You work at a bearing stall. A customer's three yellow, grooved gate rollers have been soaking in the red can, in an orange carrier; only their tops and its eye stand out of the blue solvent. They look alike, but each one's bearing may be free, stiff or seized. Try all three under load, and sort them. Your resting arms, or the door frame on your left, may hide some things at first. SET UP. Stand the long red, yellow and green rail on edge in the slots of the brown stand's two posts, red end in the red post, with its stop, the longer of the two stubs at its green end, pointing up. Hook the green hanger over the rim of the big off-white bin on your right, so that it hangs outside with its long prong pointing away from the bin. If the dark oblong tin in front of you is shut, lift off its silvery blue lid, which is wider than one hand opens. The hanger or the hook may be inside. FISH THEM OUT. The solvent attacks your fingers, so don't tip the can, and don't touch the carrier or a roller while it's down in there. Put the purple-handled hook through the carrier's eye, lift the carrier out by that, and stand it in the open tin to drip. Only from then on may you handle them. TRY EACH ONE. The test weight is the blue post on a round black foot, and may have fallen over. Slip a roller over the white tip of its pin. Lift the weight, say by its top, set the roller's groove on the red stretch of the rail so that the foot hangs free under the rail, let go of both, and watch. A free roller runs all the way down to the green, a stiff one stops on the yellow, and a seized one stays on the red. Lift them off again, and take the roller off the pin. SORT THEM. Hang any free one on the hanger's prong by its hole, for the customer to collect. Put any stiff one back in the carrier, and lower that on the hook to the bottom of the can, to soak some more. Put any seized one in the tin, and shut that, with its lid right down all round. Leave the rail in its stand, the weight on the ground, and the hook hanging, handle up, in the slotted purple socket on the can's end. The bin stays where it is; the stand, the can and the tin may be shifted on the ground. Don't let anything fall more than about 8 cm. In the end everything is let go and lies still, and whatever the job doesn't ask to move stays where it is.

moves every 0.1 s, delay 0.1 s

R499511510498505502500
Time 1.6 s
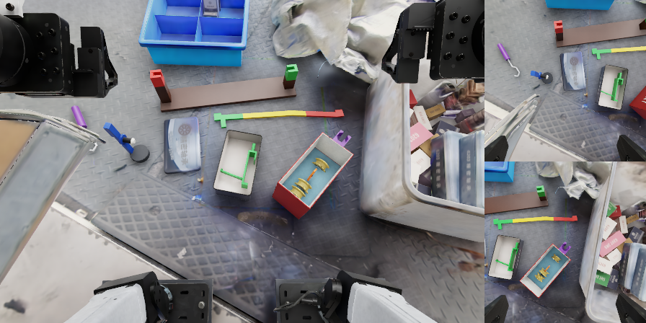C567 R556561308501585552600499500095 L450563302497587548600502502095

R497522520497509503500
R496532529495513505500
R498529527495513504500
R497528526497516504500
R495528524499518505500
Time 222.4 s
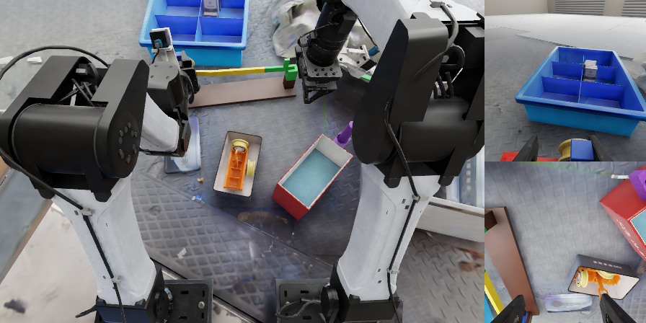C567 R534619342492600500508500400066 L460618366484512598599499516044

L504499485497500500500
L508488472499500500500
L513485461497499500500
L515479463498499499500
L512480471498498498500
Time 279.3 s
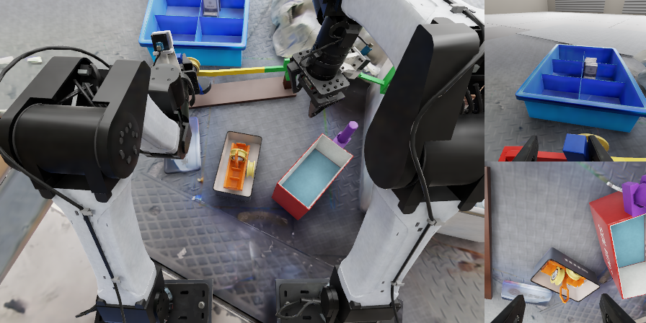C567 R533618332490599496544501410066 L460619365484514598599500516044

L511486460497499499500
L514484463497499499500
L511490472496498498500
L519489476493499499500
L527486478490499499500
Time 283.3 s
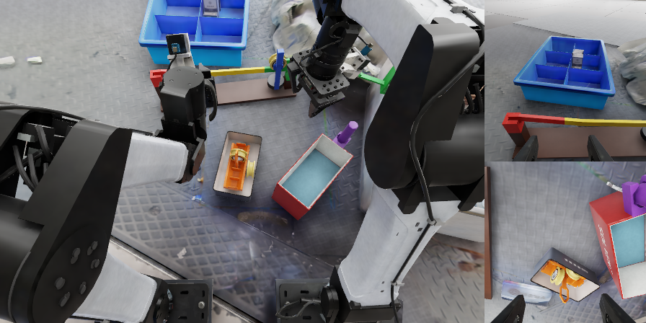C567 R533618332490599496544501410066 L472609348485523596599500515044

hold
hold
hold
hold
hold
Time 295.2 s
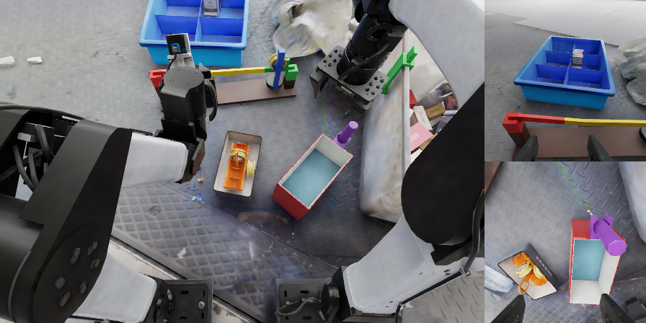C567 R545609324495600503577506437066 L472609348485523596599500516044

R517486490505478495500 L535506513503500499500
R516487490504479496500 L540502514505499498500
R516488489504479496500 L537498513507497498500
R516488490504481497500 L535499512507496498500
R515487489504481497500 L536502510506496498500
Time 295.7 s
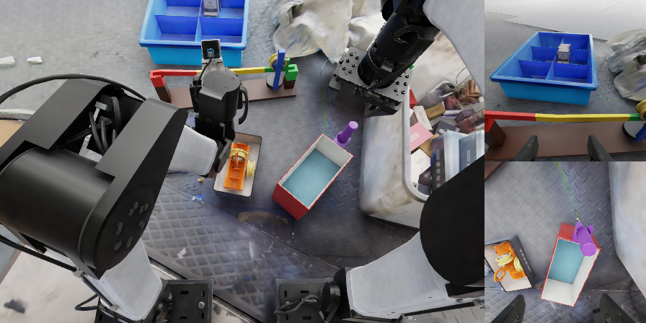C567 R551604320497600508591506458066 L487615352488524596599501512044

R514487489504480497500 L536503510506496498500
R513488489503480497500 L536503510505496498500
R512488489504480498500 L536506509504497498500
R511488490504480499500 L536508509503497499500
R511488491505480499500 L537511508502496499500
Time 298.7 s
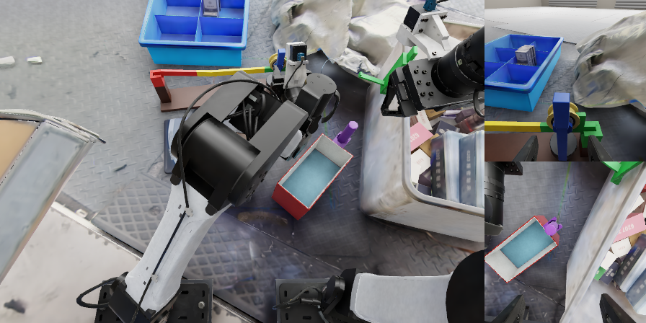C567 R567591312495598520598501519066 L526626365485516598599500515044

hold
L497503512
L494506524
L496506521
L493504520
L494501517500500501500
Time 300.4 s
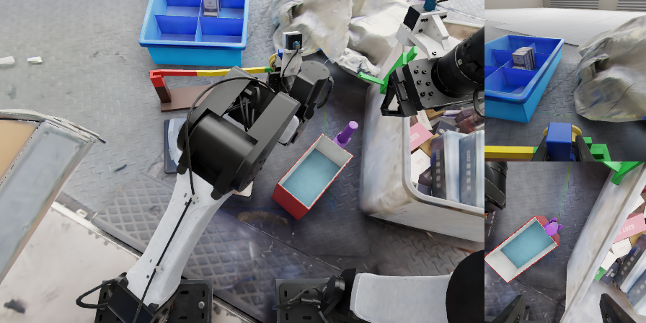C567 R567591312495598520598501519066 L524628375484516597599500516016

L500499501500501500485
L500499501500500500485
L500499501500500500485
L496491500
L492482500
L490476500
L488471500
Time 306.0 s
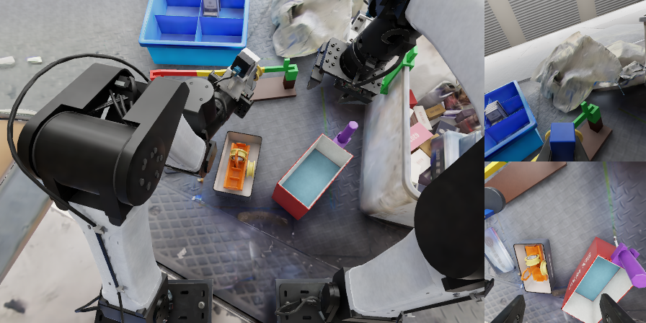C567 R538607331478596519590527466066 L505611350557503582578532446016

R469510521499518511500 L494502480505522508490
R468509524500521512500 L494502480506524509490
R474507521500518510500 L498506481504521508490
R470508523500518511500 L495510481503522508490
R469509525500520512500 L494513478502524509490
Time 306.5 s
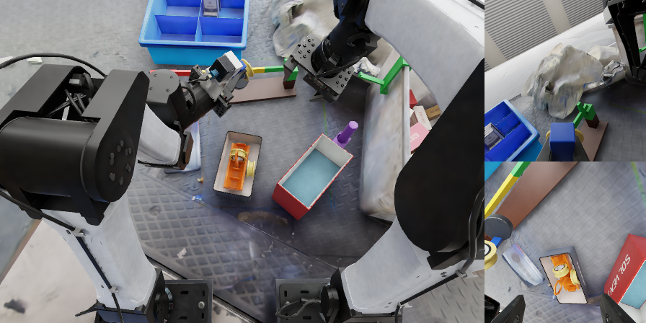C567 R528611337473594521579534450066 L499608347570501571565542436016

R474507522500517510500 L497513479500521508490
R470508523500519512500 L491513480500522508490
R469509524501521512500 L490512480500524508490
R474506521501517510500 L493513482498521506490
R474508519501516510500 L495513487496515504490
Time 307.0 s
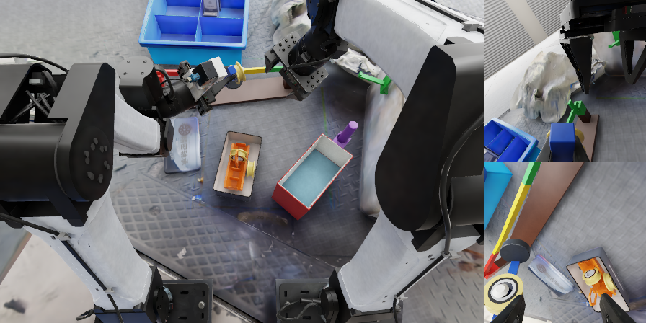C567 R516616345468591528560542432066 L493607344584505554544552427016

R477510516500516510500 L501513490495511502490
R478510516500515509500 L503513493494509501490
R481510513499513508500 L503512494494507500490
R483507511500511507500 L502512494494506499490
R486503510501510506500 L502513493494506499490
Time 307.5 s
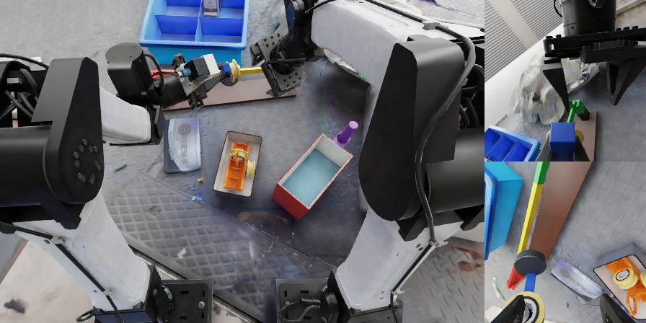C567 R509618349465588532546546424066 L492606345586506550539554425016

R488501509501509506500 L502513492494505499490
R489502508501508505500 L501514493494505499490
R490503507501508505500 L501515493494505499490
R491505506500507504500 L501514493494505499490
R491505506500507504500 L500514494494504499490
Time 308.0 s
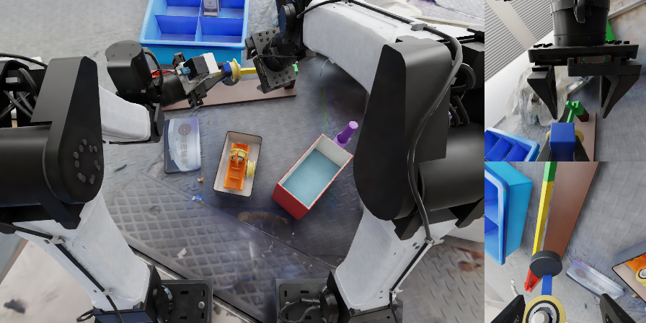C567 R505618352463585538534550420066 L492606344588506548538553424016

R493505505500505502500 L500513496495502500490
R495504504500503501500 L500512498496501500490
R497504502 L500510499
R499504502 L500507500
R499503502 L500503500
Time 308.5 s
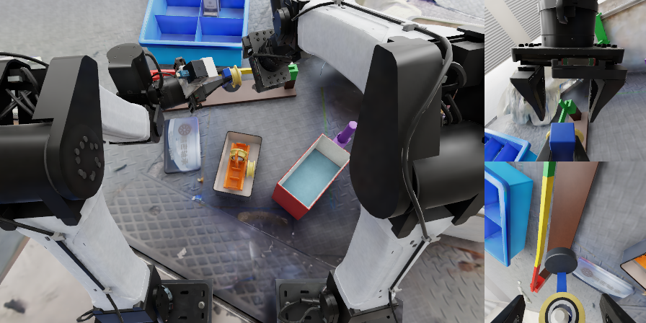C567 R503618353462584538530550419066 L492609343589508546536550421016

R499502502
R499502501
R499502501
hold
hold
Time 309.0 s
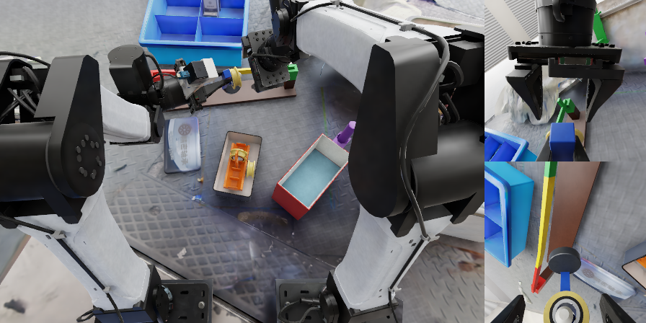C567 R503618354463584539530551419066 L492609343589508545536549421016

hold
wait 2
R501503499499502500500
R502506500498503500500
R502506500498503500500
R502505500
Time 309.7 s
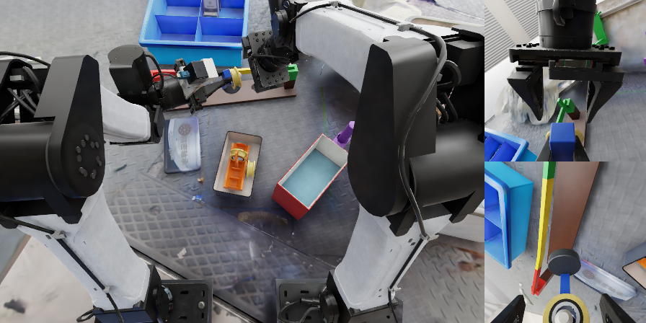C567 R503619354463584539528550418066 L492609343589508545536549421016

R501502500
hold
hold
R494501497500499500500
R486501495500497500500
R487500495500497500500
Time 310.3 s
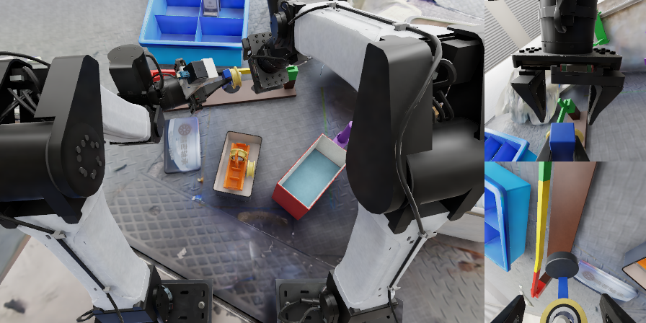C567 R502620353464585539528549418066 L492609343589508546536550421016

R486499495500496500500
R488499496500497500500
R491499497
R491499496500497500500
R492499497
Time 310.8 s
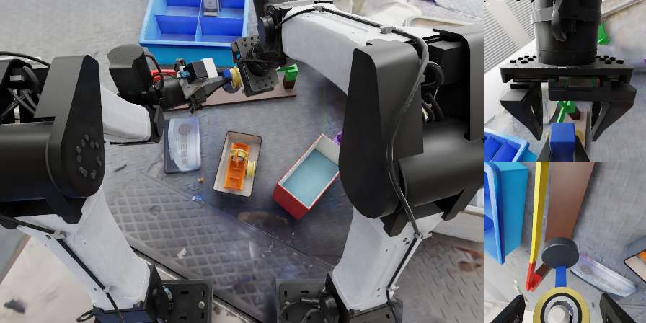C567 R497620351462585537532549419066 L492609343589508546536550421016

R492499497
R491499497500498500500
R494499497
R497499499
hold
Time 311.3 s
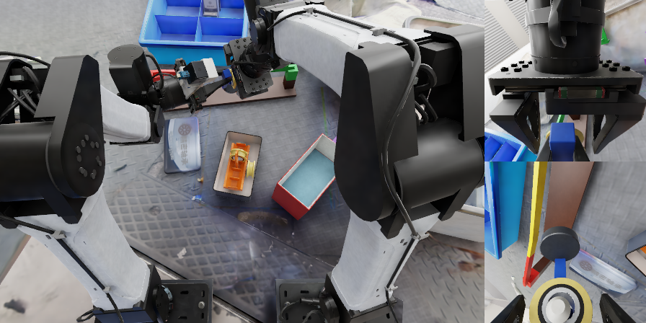C567 R494620350461585536533549420066 L492609343589508546536550421016

hold
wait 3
R500499500500499500466
R500499500500499500465
R500499500500499500481
R500499499500500500487
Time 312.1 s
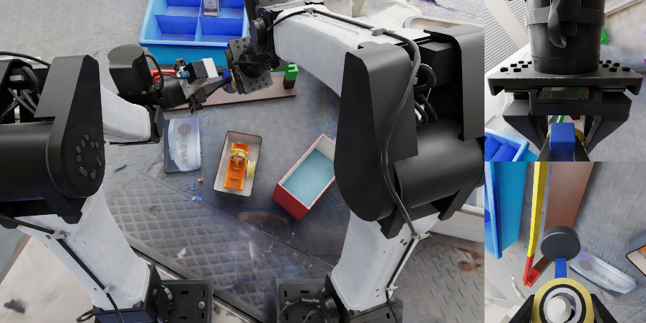C567 R494620350461585536533549420045 L492609343589508546536550421016

R500499500500500500487
R500499500500500500487
R500497499
R499495499
R499495499
R499495499
R499495499
R499495499
R499495499
R499495499
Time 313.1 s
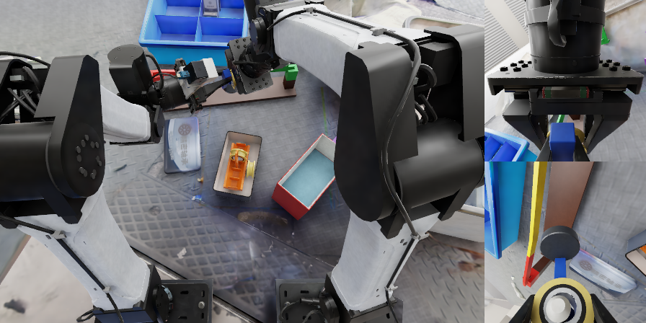C567 R494620350462585536534549420045 L492609343589508546536550421016

R499496500
R499496500
R499496500
R499496500
R499496500
R499496500
R499496500
R499497500
R499497500
R499497500
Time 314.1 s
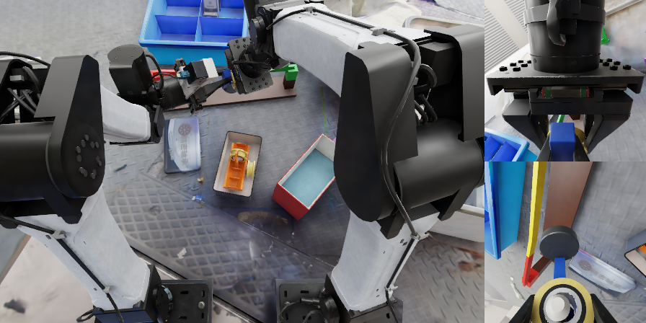C567 R494620350462585536534549419045 L492609343589508546536550421016

R499497500
R500497500
R500497501
R500498501
R500498501
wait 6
R499499502
R499499503
R499499503
R499499502
hold
hold
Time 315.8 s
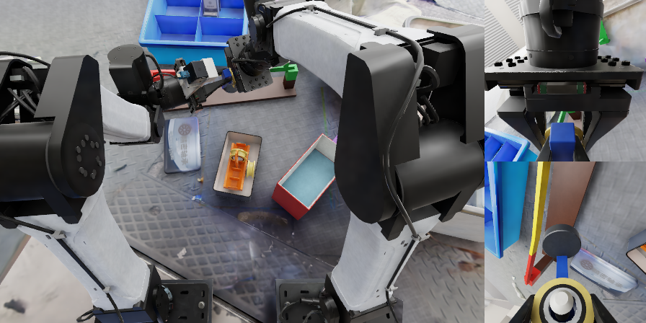C567 R494619350462585536533549420045 L492609343588508546536550421016

hold
hold
hold
R500502500
R500502500
R500502500
R500502500
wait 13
R500502501
R500503501
R500503501
R500504500
R500503500
R500503501
R500503501
R500503500
R500503501
R500502501
hold
hold
hold
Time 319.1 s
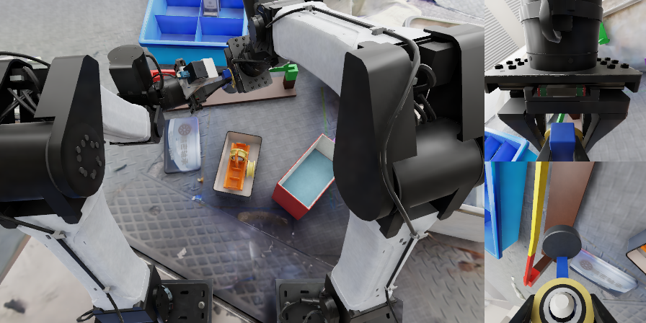C567 R494620350462585536534549419045 L492609343589508546536549421016

hold
R503499502
R506499502500501500490
R509500503
R509500503500502500490
R509500503
R510500504
R510500504500502500490
R510500504
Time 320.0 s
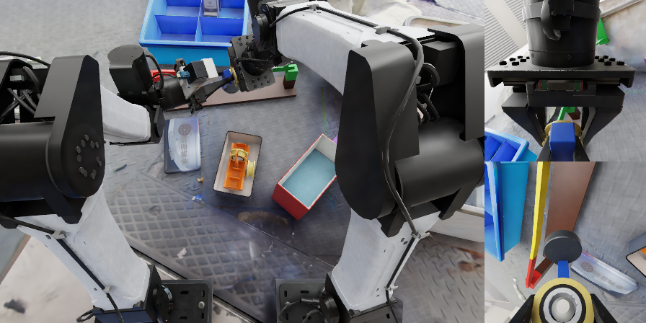C567 R496620352462585537532549419045 L492609343589508546536549421016

R511500504500502500490
R511500504500502500490
R511499504500502500490
R509499503
R510500503500502500490
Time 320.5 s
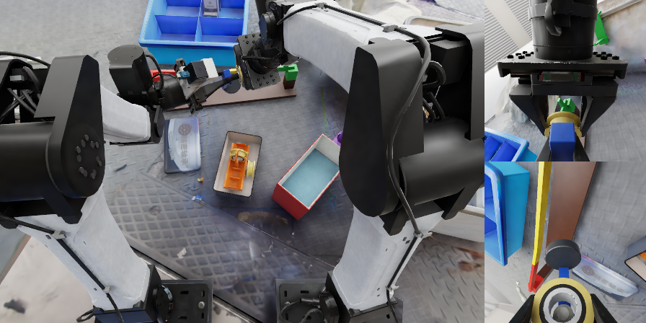C567 R499620353463585538530549418045 L492609343589508546536549421016

R510500503
R512500503500502500490
R511500503
R508500502
R505500501
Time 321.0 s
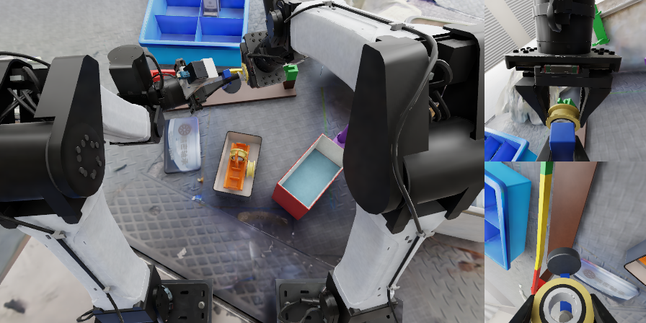C567 R502620354464585539527549417045 L492609343589508546536549421016

R503500500
R502500500
R503500500
R502500500
hold
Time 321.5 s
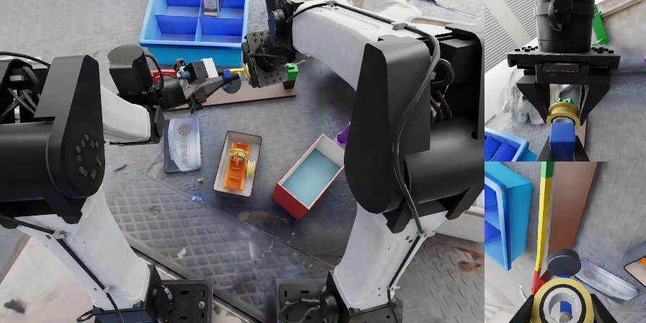C567 R503619354464585539528549418045 L492609343589508546536549421016

hold
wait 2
R505496500504497496490 L490495511498494500490
R511492500508493492490 L480490522495487500490
R513490500509491491490 L475488527494484500490
R518490500511488487490 L469484533493479500490
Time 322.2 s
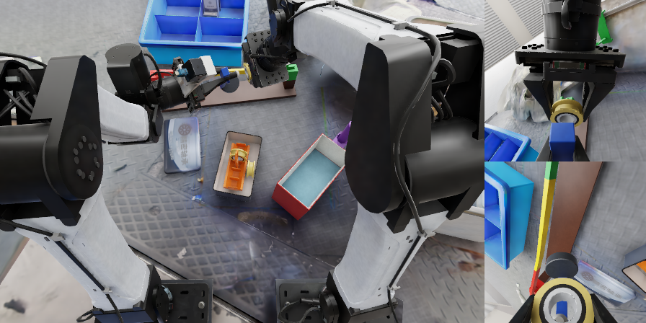C567 R504620355465585539534551421045 L489608346586509551541548422016

R521487500514485484490 L467483535491475499490
R522485500515483482490 L465484535489472498490
R522484500516482481490 L462483535488470497490
R522484501516481480490 L459484533488468497490
R523485501515481479490 L456485532489467496490
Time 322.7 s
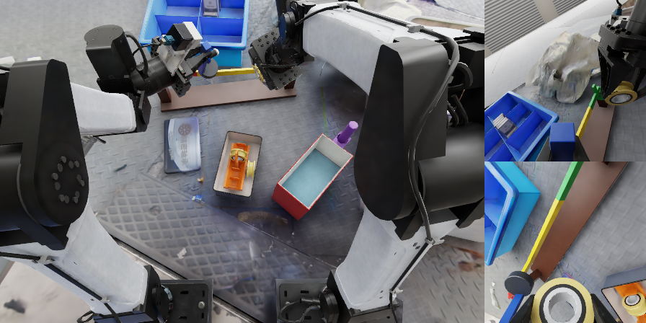C567 R510619355471585544558552437045 L479601355568514572562540433016

R523485502514482479490 L454487529490467496490
R524484502514482479490 L452488527491467495490
R524485501514482479490 L449489524492467495490
R524485500513482478490 L447488521493467495490
R523484501513482478490 L445487519495467495490
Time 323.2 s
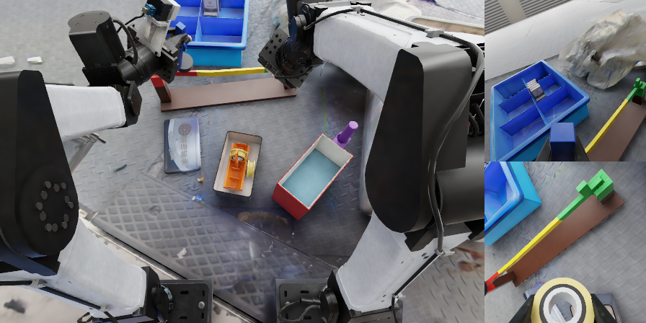C567 R518619355479585548579544458045 L467598361544520588582530452016

R522483502512482478490 L444486517496467495490
R523484502511482477490 L443489515497467495490
R523484501511482477490 L443491514498467495490
R523485500510482477490 L442498513497467495490
R523484500510482477490 L442504513497467495490
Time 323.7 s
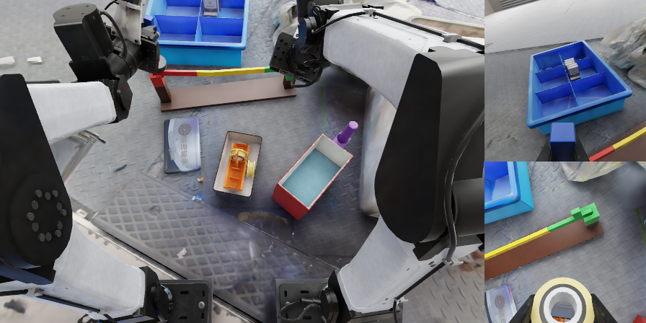C567 R525617356487584552595526482045 L450598365513526596596523481016

R518484501508487482490 L455504511498474496490
R518484501508488482490 L455505510499474496490
R518484501508487481490 L453508509500472496490
R521484500508485479490 L449507508502469496490
R523483500507484477490 L446505507504467496490
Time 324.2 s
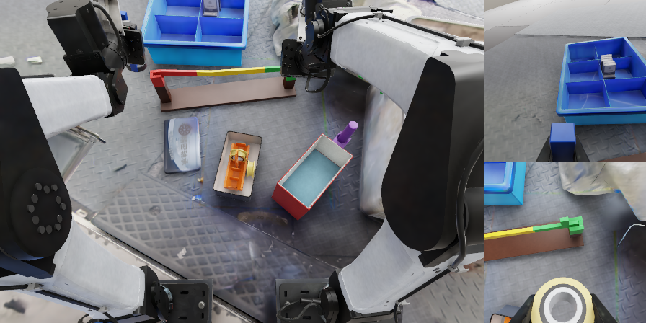C567 R531616357494583555600505503045 L437598367487528595598518508016

R524483501507484476490 L448505503506466496490
R523483501507484476490 L450505501507466497490
R523484500506484476490 L454508498508466497490
R523483500505484475490 L457512495509466497490
R523482500505484475490 L463517492510466498490
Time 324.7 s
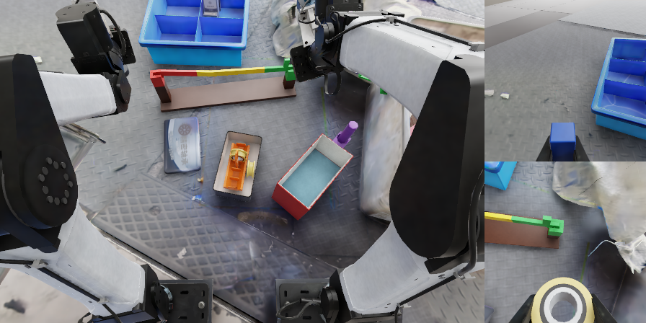C567 R540615357504581558594476526045 L422604366454528584589513544016

R523482500504484475490 L467520490510466498490
R523483500503485475490 L471523487511466499490
R523483500503485475490 L472525483512466499490
R523483499502485475490 L470527480513465500490
R523483499501485475490 L469529478514465501490
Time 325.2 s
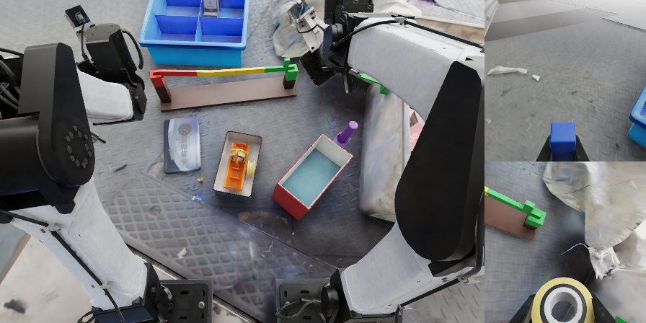C567 R546613358513579560578455543045 L415614362431524568571508570016

R522482499501486476490 L475530483512471502490
R520483499501488478490 L482528488510477502490
R517483498502490481490 L489524493509482502490
R513484498503494487490 L493514495507487502490
R512486498502494487490 L495513497506490502490
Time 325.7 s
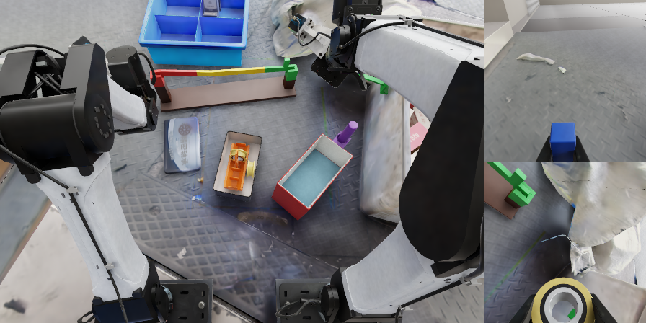C567 R553612359521577561554439558045 L408626359416518551552501585016

R512487499501494487490 L496514497504492501490
R513489499500494487490 L496517498502493501490
R512490499501496489490 L497519497500494501490
R512491499501496489490 L497518496500494501490
R511491500501496489490 L497518495500494501490
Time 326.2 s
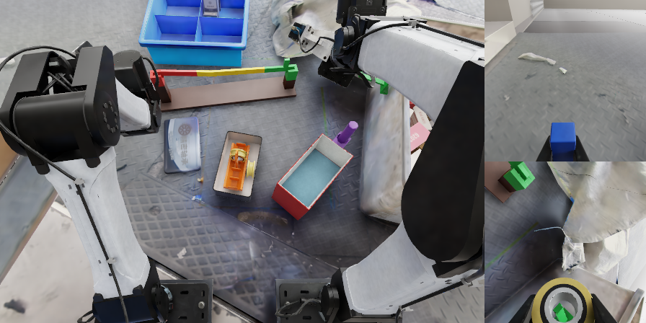C567 R556611359525575561541435564045 L408629359415517550551499586016

R512492499500496488490 L497518496500494501490
R512494499499496488490 L497519496500494501490
R511494499500497490490 L497517495500494501490
R508495499500499493490 L497514495500494501490
R506496499501500496490 L497511495500494501490
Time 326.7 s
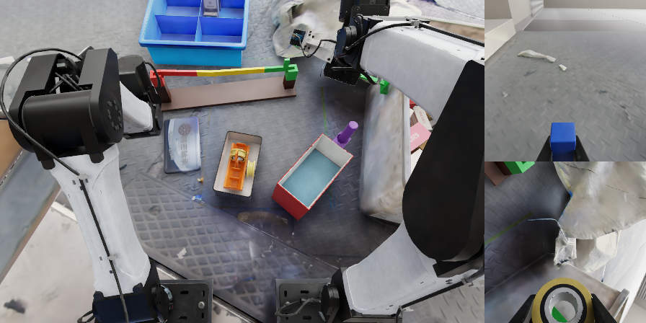C567 R558610360529574561529433568045 L408632359415517550551499586016

R505496499502501497490 L497510495500494501490
R504496499502502498490 L497510494500494501490
R504496499502502498490 L497511494500494501490
R504497498 L498510494499495501490
R503498498 L499506496499496501490
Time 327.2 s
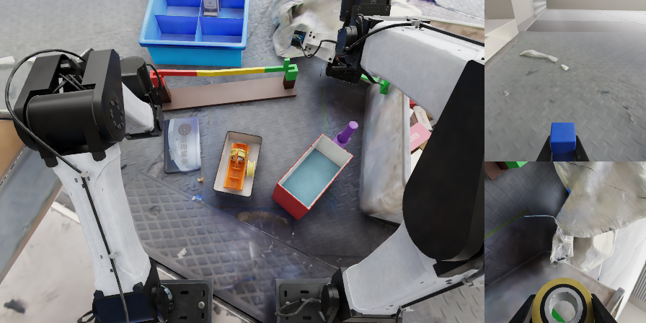C567 R559610360530573561527432568045 L408633359414516548549499587016

R501498498 L499501498
R501496499
R500496500
R500496500
R500496500 L500502500
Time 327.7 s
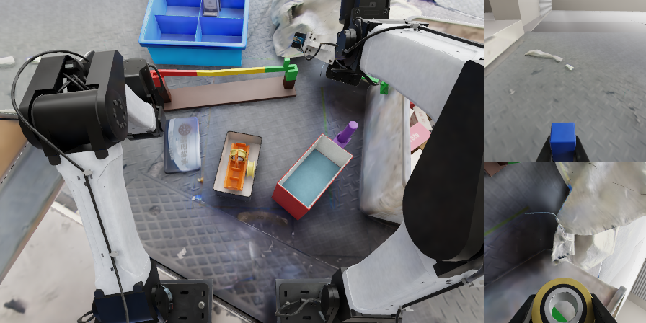C567 R559610360532572561527431568045 L407634358412515545546500589016

R500496500 L500502500
R500498499
R500499500
hold
hold
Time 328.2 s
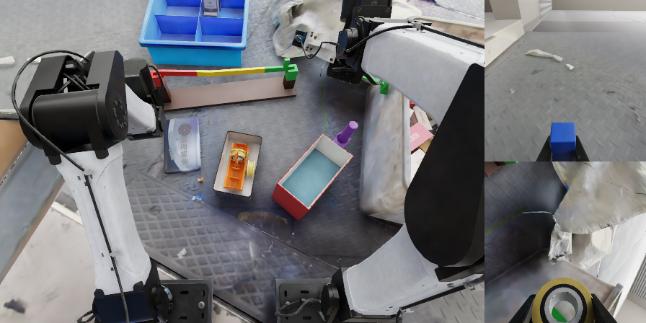C567 R560609360532572562527431567045 L407634358412515545546500589016

R499501500
R499502500
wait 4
L501501500500501500529
L501501500500501500529
L500502499500500500523
L501506499497500499500
L501508498496500499500
L501508498496500499500
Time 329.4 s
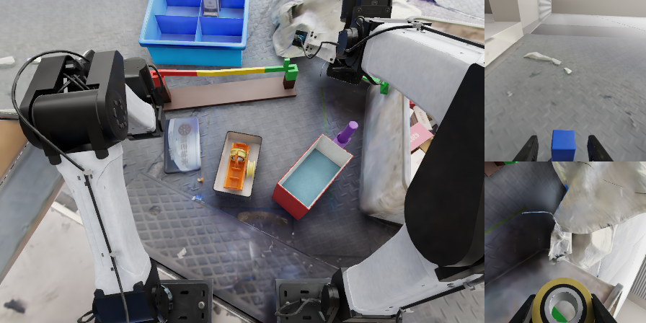C567 R560609360532572562527431567045 L407633359412513546546497589044

L511499491496500499500
L521489485497500499500
L523485484
L524471483
L522463480503498500500
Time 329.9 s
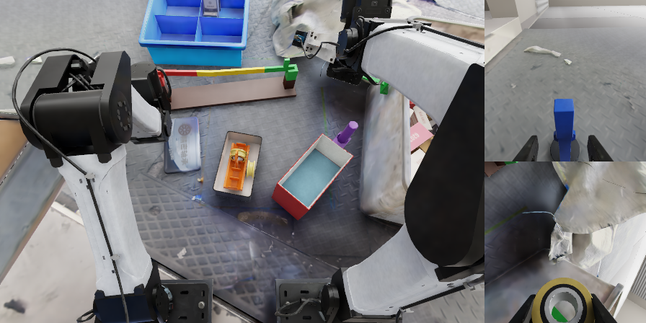C567 R560609359532572562527431567045 L415632355414517548549501587044

L517469478502497500500
L521471478499500498500
L525475477495502496500
L519482480495502496500
L518490484491505493500
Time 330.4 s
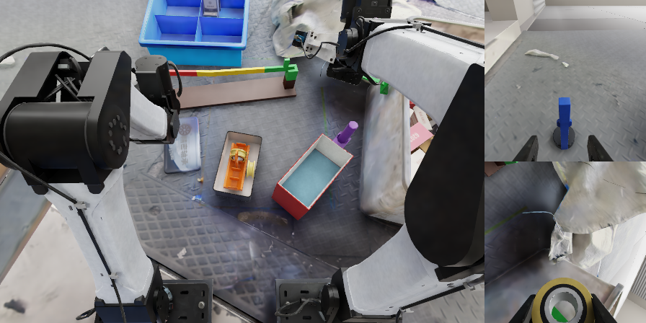C567 R560609359532572562527431567045 L423622349415519550551500586044

L516502485487508490500
L514504484483511487500
L512498486483512485500
L513496487482514484500
L513498485481514484500
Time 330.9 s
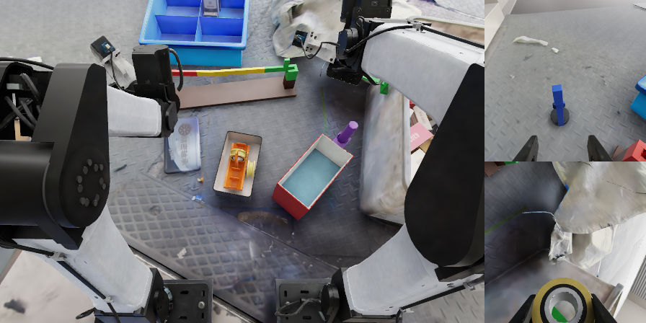C567 R560609359532572562527431567045 L429618346425536556561504579044

L513499485480515485500
L515499485479516485500
L516498484479517485500
L517496483479517485500
L517495481480517485500
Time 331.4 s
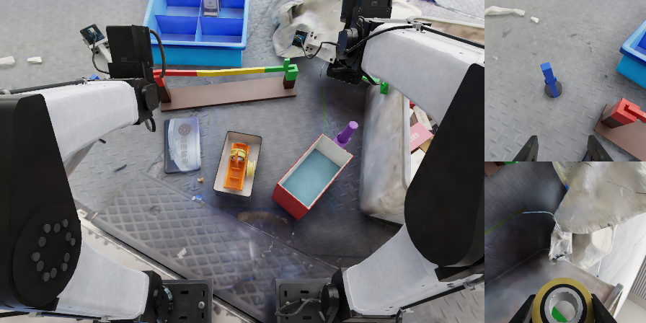C567 R560609359532572562527431567045 L434616342447563557576507564044

L517494480480517485500
L517501479479516485500
L517507479477516485500
L518505478477517484500
L517504478477517483500
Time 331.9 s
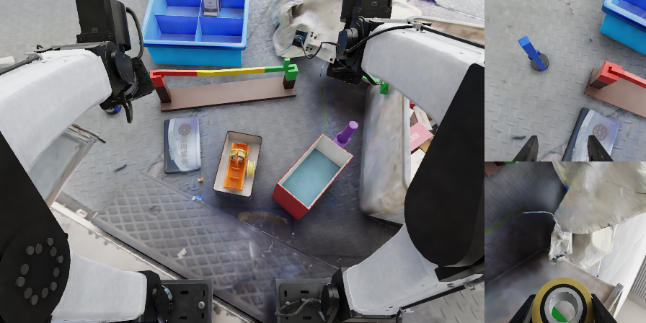C567 R560609359532572562527431567045 L439614338470582548588504548044

L517503476477518483500
L518502475477518483500
L518500476477518483500
L516498478477517483500
L513500481482513487500
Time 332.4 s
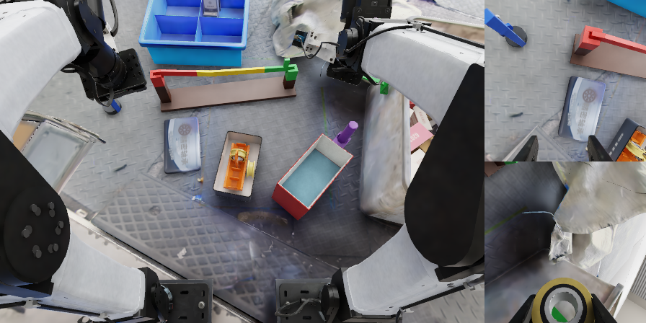C567 R560609359532572562527431567045 L442611336494594532595495531044

L512501480484512488500
L512500480484511488500
L510497485486511489500
L508496489485511488500
L509496488483513487500
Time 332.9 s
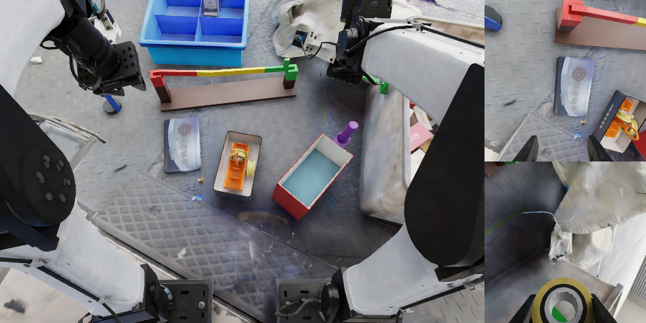C567 R560609359532572562527431567045 L444609335508598519597488520044

L508497489485511488500
L508500484488508491500
L507501480491504494500
L506499483493502495500
L504499488495501496500
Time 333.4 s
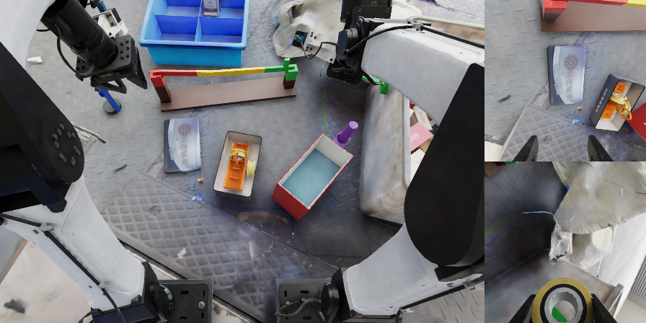C567 R560609359532572562527431567045 L445609335517598509598482513044

L503499490496501497500
L502499493497501498500
L501499497
hold
hold
